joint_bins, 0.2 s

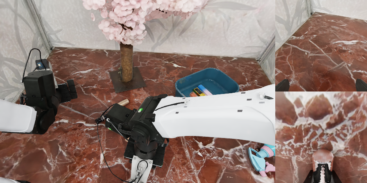R joints 65 117 79 -53 0 -105, 158 29 16, 0 0 -100, 19 98 0, 21. L joints 2 88 23 39 -18 -8, 378 365 91, 85 33 -41, 36 -93 -1, 96. Camera -29 45 541, 67 3 -74, 7 -100 2

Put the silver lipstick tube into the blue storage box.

124 114 137 106 129 136 0 128 128 128 128 128 128 255
